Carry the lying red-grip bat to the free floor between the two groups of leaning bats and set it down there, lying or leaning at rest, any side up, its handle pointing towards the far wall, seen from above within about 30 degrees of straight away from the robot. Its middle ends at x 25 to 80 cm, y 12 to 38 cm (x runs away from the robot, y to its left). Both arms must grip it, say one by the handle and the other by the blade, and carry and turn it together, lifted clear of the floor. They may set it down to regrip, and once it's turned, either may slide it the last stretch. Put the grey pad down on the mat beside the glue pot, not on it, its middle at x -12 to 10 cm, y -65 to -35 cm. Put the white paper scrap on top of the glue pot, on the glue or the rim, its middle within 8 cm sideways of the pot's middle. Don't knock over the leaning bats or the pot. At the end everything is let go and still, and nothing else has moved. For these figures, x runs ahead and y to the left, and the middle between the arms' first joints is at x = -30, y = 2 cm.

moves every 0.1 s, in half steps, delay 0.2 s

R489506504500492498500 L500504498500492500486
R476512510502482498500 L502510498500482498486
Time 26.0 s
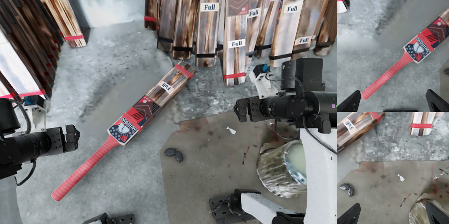C565 R565620315488588546598504518095 L424620285490587548599502516095

R458522517503468496500 L502520498501468496492
R445528523505458497500 L502522500503456496500
R436530527507452495500 L497526504505448497500
R433532531507450495500 L493528507505442497500
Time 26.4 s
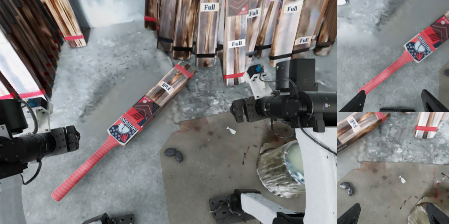C565 R560623317484588546595502530095 L425624285488589543597501525081

R431532532507448495500 L490530508505440497500
R431532532507446495500 L490530508505438497500
R432532530509446496500 L490528508505438497500
R432532528509446496500 L491530506505436497500
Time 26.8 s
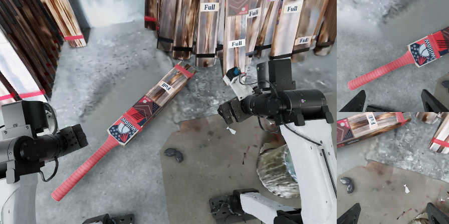C565 R549628321476587543585498553095 L426631286481591537588499548081

R430532528509446496500 L491532506503436496500
R430530528509444497500 L491536506502436498500
R430532528507444497500 L491538506500436498500
R430534526507444497500 L491538504500438498500
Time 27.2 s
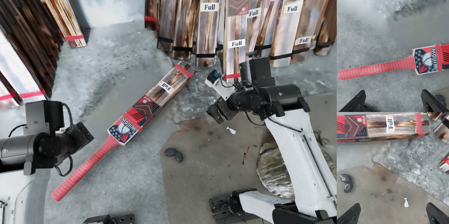C565 R538632325468587538568493573095 L426636287474592530572497570081

R429532524507444497500 L491538503500438498500
R429526524509444497500 L492538501500438498500
R428520526511444498500 L494538499500438498500
R428516528511444498500 L494538499498438498500
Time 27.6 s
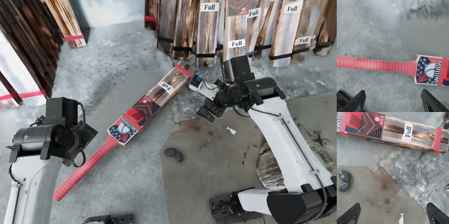C565 R528640328461588529547491588095 L426643288470593521550497587081

R426518525511444498500 L496540497498438498500
R429520522508444499500 L497540495496440499500
R429524520508444499500 L497540491496440499500
R432522518506444499500 L498540489494440499500
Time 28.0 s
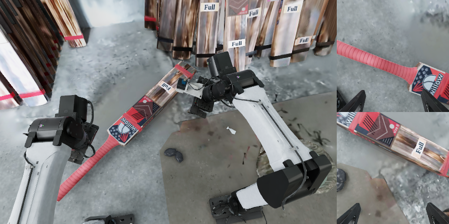C565 R517644333457588522522486597095 L425649289469594511524496597081

R430524516507442497500 L498542487494440499500
R431526512505442497500 L500542488494442499500
R433530508503442496500 L502542486492442499500
R440532503499446496500 L502540486492444497500
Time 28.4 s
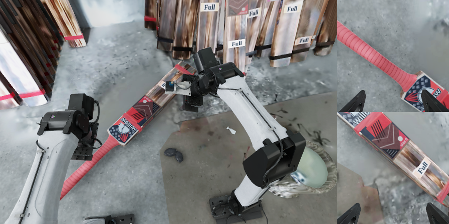C565 R506648338454587516495479598095 L425655290469595502496496600081

R458526494496460497500 L502530486492458497500
R468522488494464497500 L505526485492462497500
R472518485494468497500 L505522485492466497500
R470516488494470497500 L505522485492470497500
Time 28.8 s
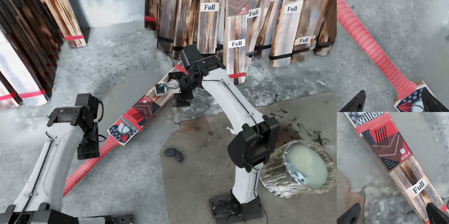C565 R498652341453588509474477594095 L425660290471596495475497597081

R474522485492474497500 L503520484491474496500
R481522480489478496500 L503516484492478499500
R487518481488482498500 L501514484492480499500
R487516483490484498500 L501514484492482499500
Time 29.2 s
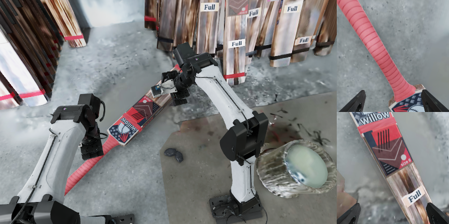C565 R493654343454588506462475589095 L425663290473596492464498593081

R485516481490484498500 L501514484490482498500
R483518483490484498500 L499516484490482498500
R485518481488484498500 L499514484490484498500
R491516480488488498500 L499510484490488498500
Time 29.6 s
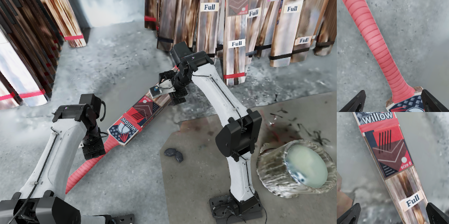C565 R491654344454589504456474586095 L426664290475596490457499590081

R498514477486492498500 L499506484492490499500
R500512476486494498500 L499506484492492499500
R498510477488496500500 L497504483492494499500
R498512477488496500500 L497504483490496498500
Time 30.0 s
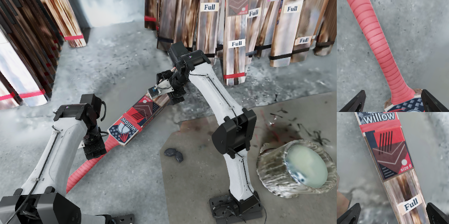C565 R491655344454589502453474585095 L426665290476596489454499589081

R497512481488498500500 L499504484490496500500
R499512486490498498500 L501504484492498501500
R499510492494500499500 L502500488
L501498492
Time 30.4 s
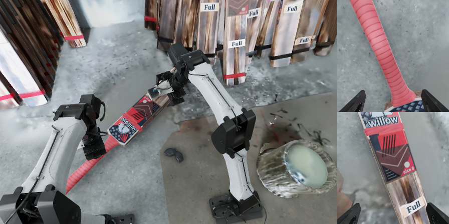C565 R490656341455589497452478585095 L425666289476596486452501588081

R500494500 L501498494
R502494500
R502494502
R500492502
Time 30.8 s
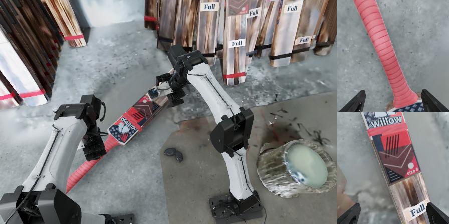C565 R490658341455589495452480585095 L425666288476596484452502588081

R499488504
R500490502
R502488502
R502490502
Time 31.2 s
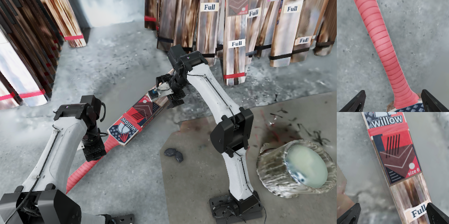C565 R490658341455589495452480585095 L425666288476596484452503588081

R502488502
R502488500
R500492500
R500496500
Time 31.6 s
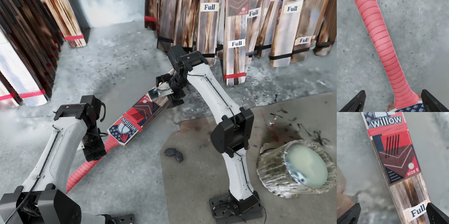C565 R490657341455589496452479585095 L425666288476596484452503587081

hold
hold
hold
L495522495502494500500
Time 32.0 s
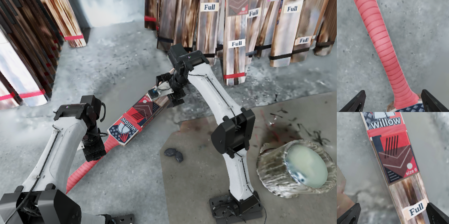C565 R490656341454589497452478585095 L425666288476596484452503588081

L490544488502488498500
L486564485502486498500
L483564495506486499500
L487556506510488500500
L488548512512492500500
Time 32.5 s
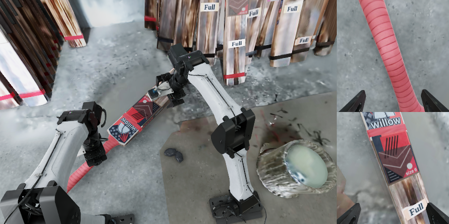C565 R490656341454589497452478585095 L423674283477595479448507585081

L489540514512494500500
L489534514510496500500
L493526515508498499500
L493522515506498499500
